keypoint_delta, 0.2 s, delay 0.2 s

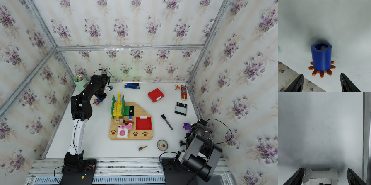R 342 866 248, 4 100 -4, -25 -3 -97, 72. L -339 806 613, -36 93 7, 67 30 -68, 61. Camera 887, 0 77 64, 100 0 0

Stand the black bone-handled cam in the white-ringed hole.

R537506498401483521416488527 L500500500503502497497499503
